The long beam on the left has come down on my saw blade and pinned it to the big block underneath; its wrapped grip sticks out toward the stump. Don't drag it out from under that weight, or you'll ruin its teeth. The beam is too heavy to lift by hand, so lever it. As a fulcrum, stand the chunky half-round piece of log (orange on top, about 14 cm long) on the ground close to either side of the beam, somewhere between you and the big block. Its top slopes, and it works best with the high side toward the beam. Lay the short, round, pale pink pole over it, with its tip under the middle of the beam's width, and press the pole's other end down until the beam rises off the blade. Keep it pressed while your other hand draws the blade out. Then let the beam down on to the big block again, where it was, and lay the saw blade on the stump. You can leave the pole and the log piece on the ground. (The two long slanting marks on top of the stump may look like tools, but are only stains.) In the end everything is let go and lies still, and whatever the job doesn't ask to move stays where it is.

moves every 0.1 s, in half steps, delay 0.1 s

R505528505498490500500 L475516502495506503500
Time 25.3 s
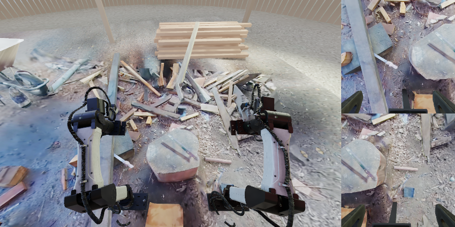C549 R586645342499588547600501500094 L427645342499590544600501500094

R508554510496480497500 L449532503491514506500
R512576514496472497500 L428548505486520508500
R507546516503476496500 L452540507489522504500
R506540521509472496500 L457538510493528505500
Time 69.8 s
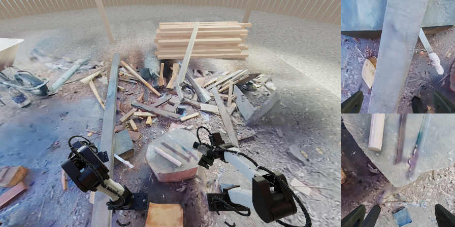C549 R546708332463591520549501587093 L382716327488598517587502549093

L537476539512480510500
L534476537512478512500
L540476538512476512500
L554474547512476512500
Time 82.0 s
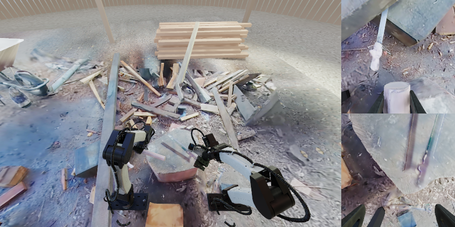C549 R538710329461591516546504588093 L433725353453588509534508594030

R451496524509508504500 L435454502513490505490
R439496523509508504500 L433456500513490505490
R420496524511506506500 L420456495513486505490
R438492529511508506500 L435458502515490505490
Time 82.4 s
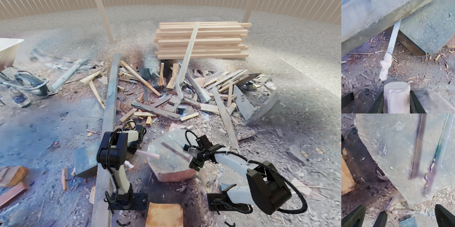C549 R529713328460591514545506589093 L420723350452587503524509597030

R432486536513510508500 L438460503517492507490
R424482539514510511500 L435462498515492507490
R406484536514508511500 L422460494517488507490
R424482535514508511500 L433460500517490507490
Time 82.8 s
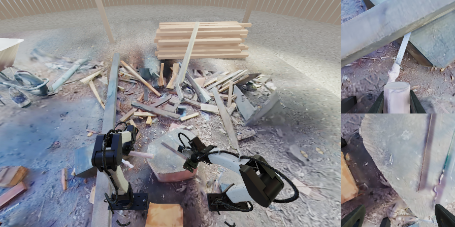C549 R521714328459590514545506589093 L411722347451587500518510598030

R424482537514510511500 L435462498517492507490
R420482536514510513500 L434464496517492509490
R404484533514508513500 L421466489517490509490
R421482532514508511500 L434464494517490509490
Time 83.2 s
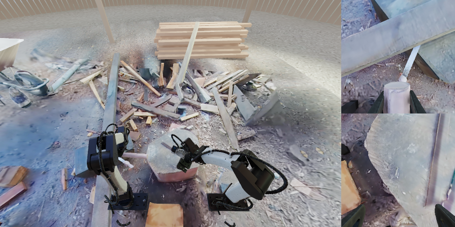C549 R510716328456589515545507589093 L398722342451587496509510599030

R419480534514508513500 L435464498517492509490
R415480533514508513500 L431464498517492509490
R403484531514508513500 L418464491518490511490
R420484528514508513500 L432464496517492509490
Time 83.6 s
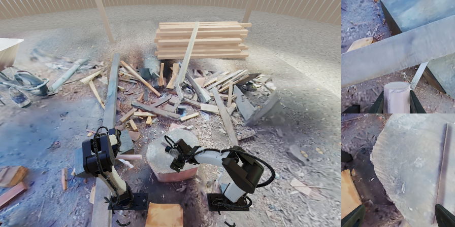C549 R501717329455588515545507589093 L389722338450586492503510599030

R419482530514508513500 L435466498517494509490
R413482529514508515500 L431466499516494511490
R397484528514508515500 L417466497518490511490
R414482525512506514500 L428466503519492510490
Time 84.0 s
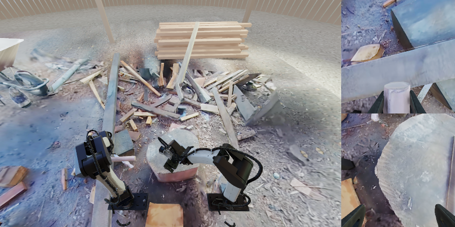C549 R491718329453586517545507589093 L379721332450586489495510599030

R416482525512508514500 L428468507519494510490
R414482527512508514500 L423470510519496510490
R398486524512508514500 L408470503518492511490
R415484521512506512500 L423474510516494511490
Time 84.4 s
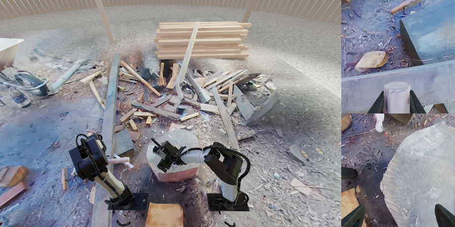C549 R479720330450585517544508589093 L368721325450585486487509599030

R417484521512508514500 L426476507514498511490
R412484523512508514500 L422476502516498511490
R398486524511508516500 L410476494516496511490
R415484519512506514500 L421472500516498513490
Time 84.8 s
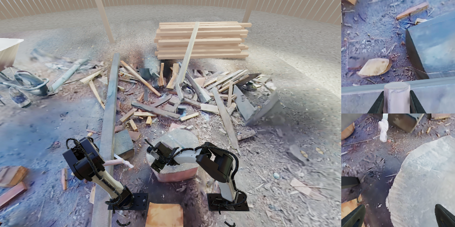C549 R468721331447583518544509589093 L358721319451585483481509598030

R417488517510506514500 L422472502516502513490
R415492519510506512500 L421474498516504515490
R401498520510506514500 L411474488516502515490
R418496513510506512500 L420472493514502515490
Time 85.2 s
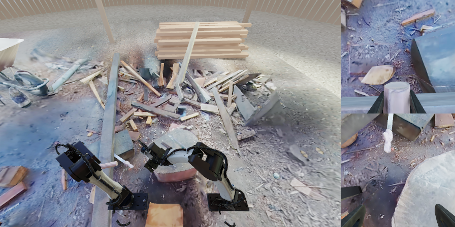C549 R460722332445582519544509589093 L351722314451585482479509597030

R423502512510508510500 L420470495513504517490
R418506515510508510500 L416470495515506517490
R405514517510508512500 L405472485515504517490
R426512513508506510500 L415470488513504517490
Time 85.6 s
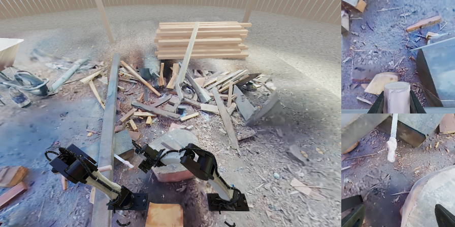C549 R450726332444580519544509589093 L343723307451585481477508597030

R431518512507506507500 L412466490513504519490
R426522515509508508500 L412466490512506521490
R414530515509508508500 L402468482512506521490
R436528506507506505500 L413466486512504521490
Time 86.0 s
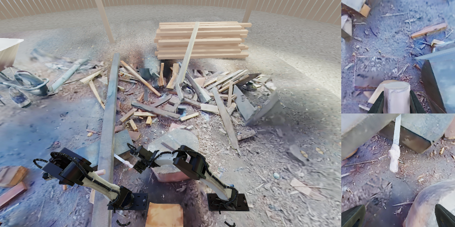C549 R440731333442579520544509589093 L335724299452585481475508597030

R449532503506506503500 L411464486512504521490
R454534506506506503500 L407464487512506521490
R445538510506508503500 L396464479512506523490
R458532505506506503500 L410464481510504522490
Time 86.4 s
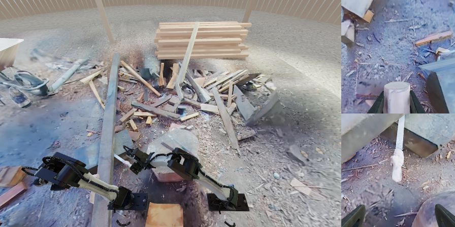C549 R432739334441578521544509590093 L325726291451585481474507596030

R467538500504506501500 L414472480508504524490
R473544501504506501500 L412480482508506524490
R471544505506506503500 L410484481509506526490
R479554504506506503500 L417498475509504530490
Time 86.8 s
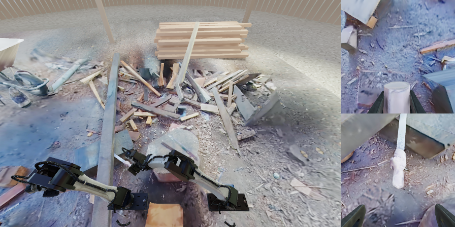C549 R429747334442579520544509589093 L318730284451585480473507596030

R481556503508506503500 L425508474506504536490
R475540504509506508500 L431504489506506536490
R470514507508506510500 L451518499506508536490
R474498509508506510500 L468528506506508536490
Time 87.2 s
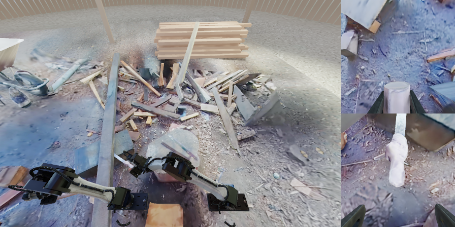C549 R431757332445581519544509589093 L314738277446582479472506596030

R469482513510506512500 L474526509506506534490
R469480513510506512500 L477522512506506532490
R472482511508506510500 L473508515506504532490
R473482511508506510500 L470496517506504534490
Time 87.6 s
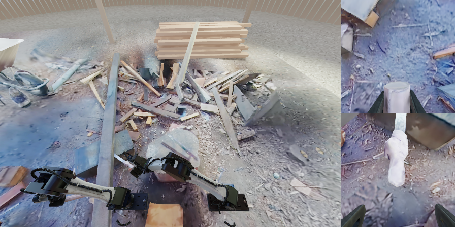C549 R430757333444581519544509589093 L318750277444580479473506596030

R473484511508506510500 L464480518507504530490
R476486510508506510500 L468478519505504527490
R476486510508506510500 L470476521505504525490
R476486510508506510500 L474480522505504525490
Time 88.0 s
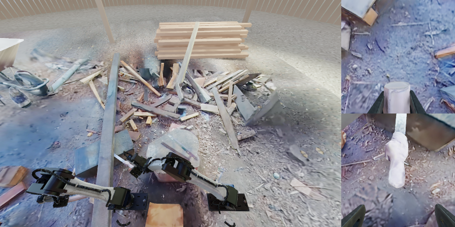C549 R430756333444581519544509589093 L319753276441578479473505596030

R476486510508506510500 L480486521504504521490
R476486510508506510500 L476482518504502521490
R478488508507506507500 L474478520506502521490
R483492503505504505500 L472476521506502521490
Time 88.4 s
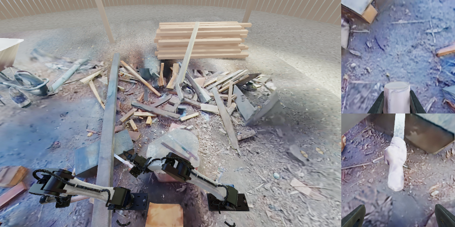C549 R428755334442578522545508589093 L320756276441578479473504596030

R492498501 L476478522504502521490
L478480522504502521490
L476476522505502519490
L472470521504502521490
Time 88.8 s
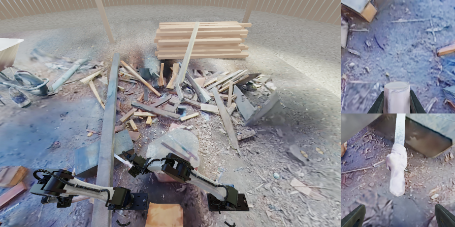C549 R427754334441578524546508589093 L321758276441578480473504596030

L470466521504502521490
L468464520506502521490
L470466521505502519490
L472468519505502519490
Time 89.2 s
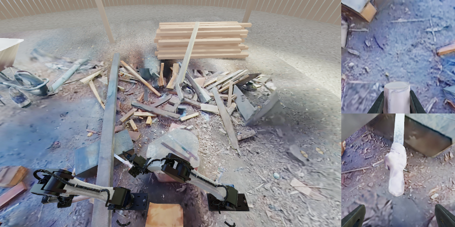C549 R427755334442578524546507588093 L321758277440577480473504596030

L472468519505502519490
L472468521505502519490
L472468521505502519490
L472468519505502519490
L472468519505502519490
L472468519505502519490
L472468519505502519490
L472468519505502519490
L474468520505502517490
L475472514505502515490
L480476509504500513490
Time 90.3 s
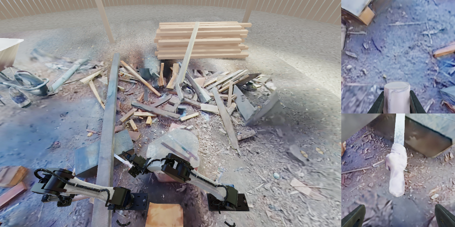C549 R427755334442578524546507588093 L320756279437575481474503597030

L483478505504500511490
L485480503502500509490
L485482503502500509490
L485482503503500507490
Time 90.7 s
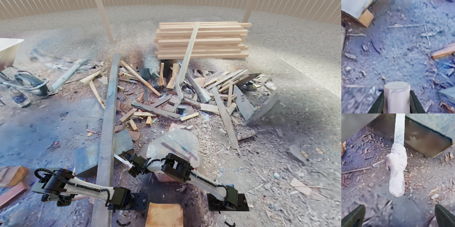C549 R427755334442578524546507588093 L319756279436575481474502597030

L485482503503500507490
L485482503503500507490
L485482503503500507490
L485482503503500507490
R491510504500500500467 L501486506503498507490
R482520507498500502467 L514490511503498507490
R476530508498502500481 L528498513
R482540507494502497500 L532500514502498502490
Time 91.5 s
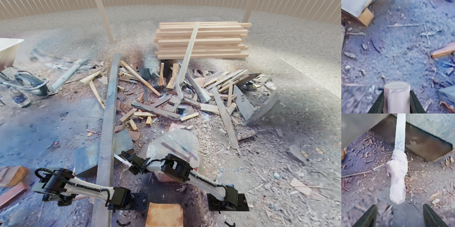C549 R423755335439575525546508588061 L321757279436575482474501597030

R489544504493502493500 L528500511504498503490
R494544501494500491500 L525502509504496501490
R500540498494500491500 L523508506503496496490
R505536497494500489500 L521514508503496492490
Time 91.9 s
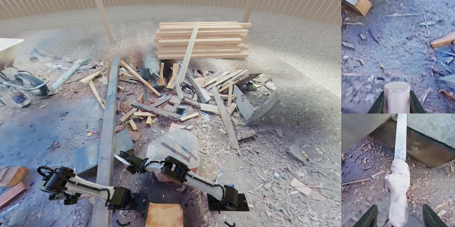C549 R418759338438574526547509588060 L328760281438577483474501597030

R507534495494500489500 L515522505504498489490
R505530497494500489500 L516532503506498481490
R511526494494500489500 L516542501507498475490
R516524491494500489500 L514550501507500471490
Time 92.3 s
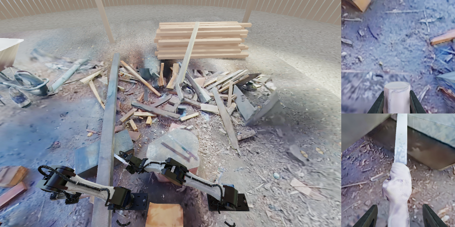C549 R416761338438574526547509588060 L328760282440578484474500596030

R520522489494500489500 L518554501508500469490
R518520491496500491500 L527556497506500467490
R516518493496500491500 L530548493505498472490
R518518493496500491500 L528544491505498474490
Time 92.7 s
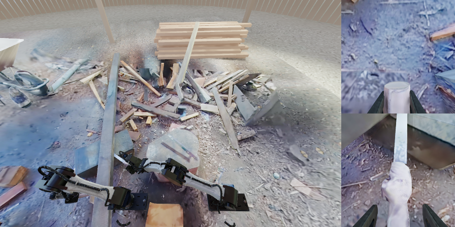C549 R416762338438575525547509588060 L327764284447583486475500597030

R518518491496500491500 L526542491505498474490
R516518491496500491500 L522538492506498479490
R516518491496498491500 L522536492506498479490
R516518493496498491500 L524540492506498477490
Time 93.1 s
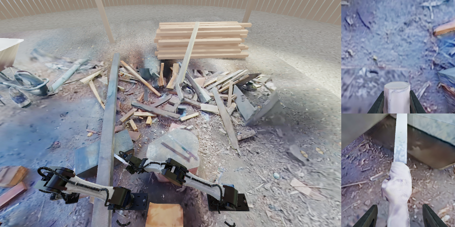C549 R416762338438575525547509588060 L327767284450586487475500597030

R516518493496498491500 L524538492504498478490
R516518493496500491500 L524534492504498478490
R516518493496498491500 L526532491504498480490
R516518493496500491500 L524530490503498482490
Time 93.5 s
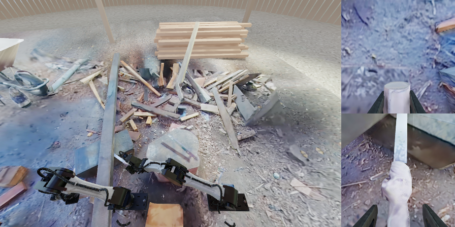C549 R416762338439575525547509588060 L327769284454588488475500597030

R516518493496500491500 L524526490503498484490
R516518493496498491500 L524526492503498484490
R516516493495498493500 L522524492503498484490
R514516492495498493500 L522522492503498486490
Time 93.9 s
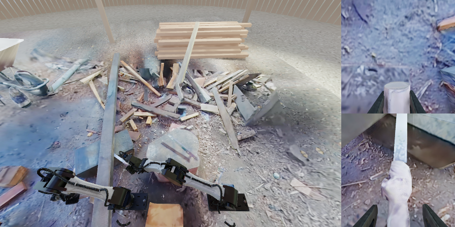C549 R416762338439575525547509588060 L328769284455589488475500597030

R516516493495498493500 L522522492503498486490
R514516492495498493500 L522522492503498486490
R516516493495498493500 L522522492503498486490
R516516493495498493500 L522522492503498486490
R516516493495498493500 L522522492503498486490
R516516493495498493500 L522522492503498486490
R516516493495498493500 L520520491502498488490
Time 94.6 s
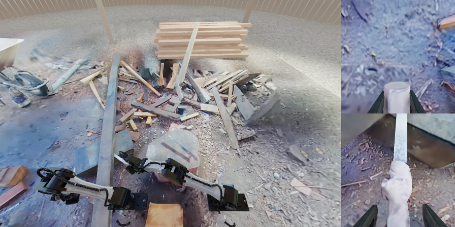C549 R416762338439575525547509588060 L328770284457590489474500597030

R514516492495498493500 L517516495501498492490
R511512494497500493500 L511508498
R507506497 L506504501
R507504497 L506504501
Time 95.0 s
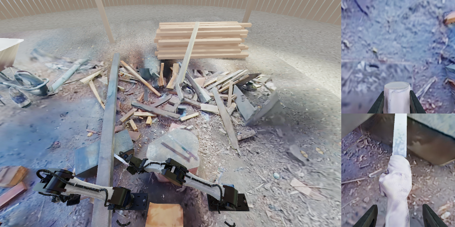C549 R418764338440576525547509588060 L330771283460591489474500596030

R505504497 L506504501
R505502497 L506504501
R504502499 L506504501
R505502497 L506504501
R503502496 L504504501
R503502496 L504504501
R503502496 L504502501
R502502498
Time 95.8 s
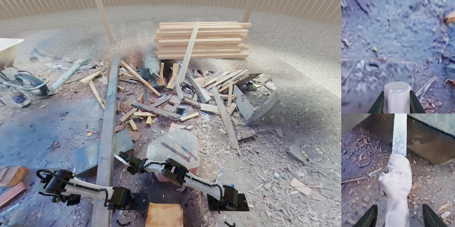C549 R418764338441577524547509588060 L330772283460591489473500596030

hold
hold
hold
hold
hold
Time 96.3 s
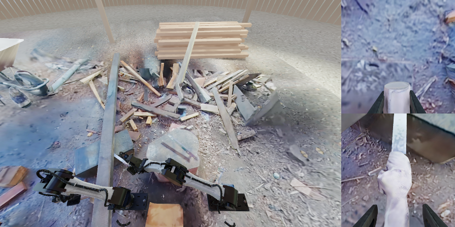C549 R418764337442578524547509588060 L330772283460591489473500596030

hold
R498496502
R498496502
R498496502
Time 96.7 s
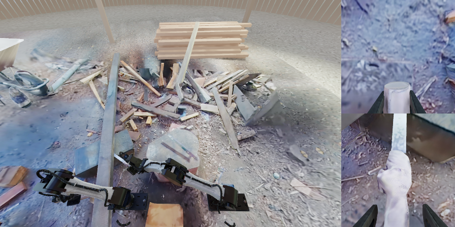C549 R419764337442578524547509588060 L330772283460591489473500596030

hold
R498496502500500502460 L502508500501500496490
R498498502500500502460 L502514500
R498496502500500502460 L504522501501500492490
R501498506502502500471 L500524500501500492490
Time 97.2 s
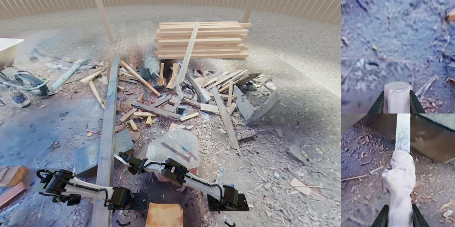C549 R418764336441578522546510588030 L331773283461592489473500596030

R501498508502502500471 L500520500503500494490
R501498508502502500471 L500520500503500494490
R501498508 L500524498503500494490
R501498508 L500526498
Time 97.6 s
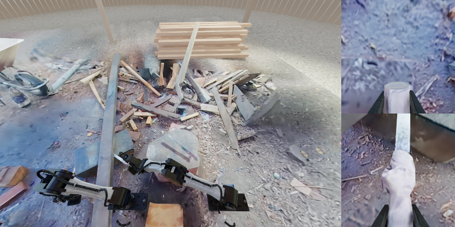C549 R418764336441578522547510588030 L331774283464593490473500596030

R501498506 L503530496501500494490
R501498506 L503534496501500494490
R501498508 L501534494501498494490
R501498506 L503532494
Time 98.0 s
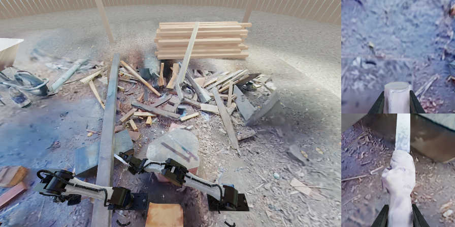C549 R418764336441578522547510588030 L331775284466594490474501596029

R501498506 L501530494
R501498508 L501530494
R501498506 L501530494
R501498508 L501528494
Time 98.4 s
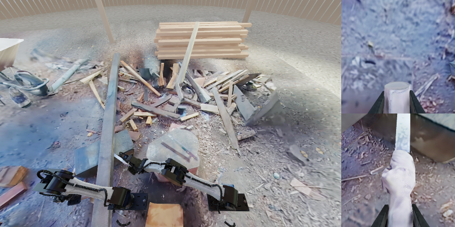C549 R418764336441578522547510588030 L331775284467594490474501597029

R501498506 L501528494
R501498506 L501528494
R501498508 L501528494
R501498508 L501528494
R501498506 L501528494
R501498506 L501528494
R501498506 L501528494
R501498506 L501528494
R501498508 L501528494
R501498506 L501528494
R499498506 L501528494
R499498506 L501528494
R501498506 L501528494
R499498506 L501528494
R499498504 L501528494
R499498506 L501528494
R499498506 L501528494
R501498506 L501528494
R499498504 L501528494
R499498504 L501528494
R499498504 L511534494504498491490
R501498506 L521540496505498483490
R501498506 L531546496507498475490
R501498506 L542552495508498469490
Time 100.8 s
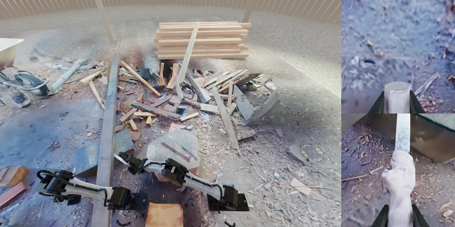C549 R418764336441578522547510588030 L331775284470595491474501596029

R499498504 L547556497506498467490
R499498504 L554562496506498467490
R499498504 L558566494506498469490
R499498504 L560572495506498469490
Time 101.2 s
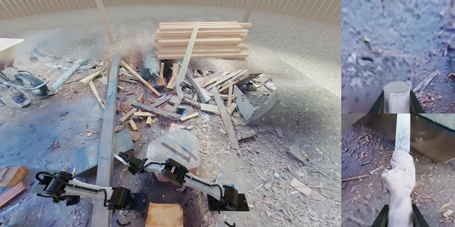C549 R418764336441578522547510588030 L331776284478597494474500597029

R499498504 L564576494505498470490
R499498504 L566580494503498470490
R499498504 L566578494503498474490
R499498504 L570582493503498474490
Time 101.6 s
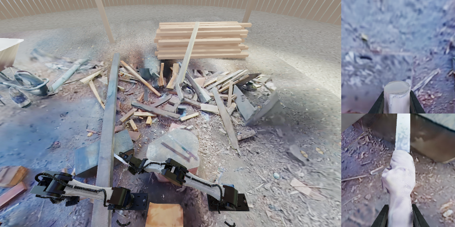C549 R418764336441578522547510588030 L331777284484599496474499597029

L572586493503498472490
R499498504 L574588493503498472490
L576590494503498472490
L581592492503498472490
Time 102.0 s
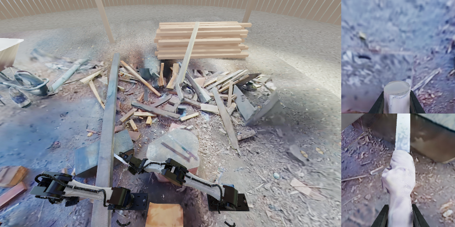C549 R418764336441578522547510588030 L331778284487599498474499597029

L581594492503498472490
L581592492501498474490
L581590492500498476490
L581588492500498478490
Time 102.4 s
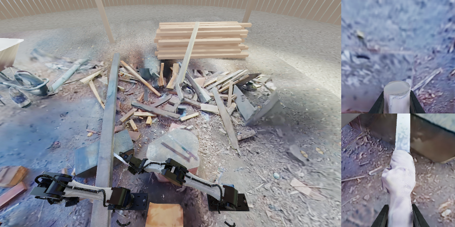C549 R418764337442578524547509588030 L331778284490600499474499597029

L581586492500498478490
L581586492500498478490
L579586492500498478490
L579586492500498478490
L581586492500498478490
L581586492500498478490
L583590491500498478490
L585594491500498476490
L589598492500498476490
L593602491501498474490
L593600491500498476490
L593600491500498476490
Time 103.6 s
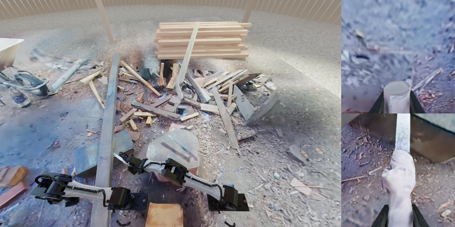C549 R418764337442578524547509588030 L331779284491600499474499597029

L591598490500498476490
L591598490500498476490
L591598490500498476490
L591598490500498476490
L591598490500498476490
L591598490500498476490
R505490497502500502490 L591598490500498476490
R507480495503500505490 L591598490500498476490
R514472492503500505490 L591598490500498476490
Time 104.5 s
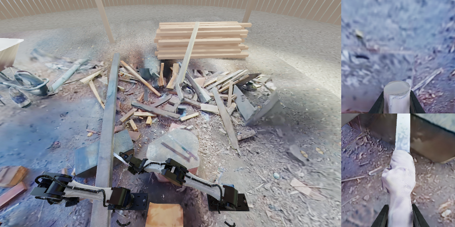C549 R418765337440576524547509588030 L331779284491600499474499597029

R520462489504500503490 L591598490500498478490
R525462486 L591598490500498478490
R523462484 L591598490500498478490
R521462484 L591598490500498478490
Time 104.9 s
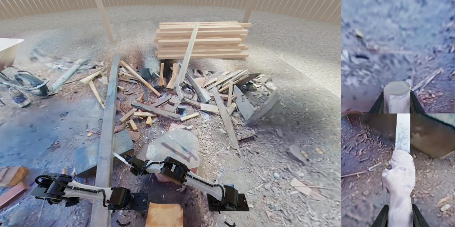C549 R423765335441577524547509588030 L331779284491600499474499597029

R522460482 L591598490500498478490
R522460478 L591598490500498478490
R523458476501502504490 L591598490500498478490
R524458470503510505490 L591598490500498478490
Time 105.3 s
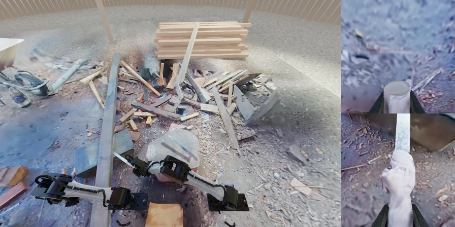C549 R428765333441577524547509588030 L331779284492600499474499597029

R524454468503516505490 L591598490500498478490
R524454468503522505490 L591598490500498478490
R519452475503524505490 L591598490500498478490
R517452485505524507490 L591598490500498478490
